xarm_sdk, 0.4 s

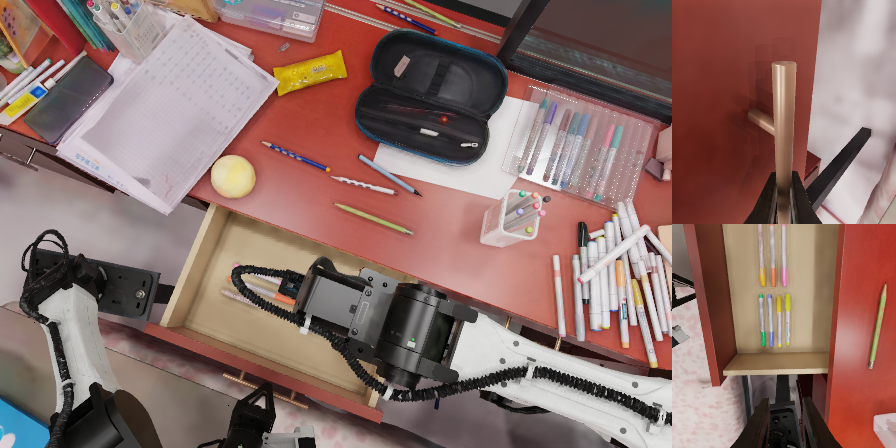R 40 -100 317, 6 18 -98, 98 -17 2, 24. L -125 21 68, 70 -10 -71, -70 11 -71, 9. Camera 28 -74 1027, 17 3 -99, 20 -98 0
right.set_servo_cartesian([40.0, -100.4, 317.3, 178.6, -10.9, 80.2])
right.set_gripper_position(213)
left.set_servo_cartesian([-124.6, 21.0, 68.4, -135.1, 0.5, -98.7])
left.set_gripper_position(83)

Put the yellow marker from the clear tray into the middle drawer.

right.set_servo_cartesian([39.2, -107.6, 328.5, 179.6, -11.0, 80.8])
right.set_gripper_position(216)
left.set_servo_cartesian([-124.4, 21.0, 68.4, -135.0, 0.5, -98.8])
left.set_gripper_position(0)
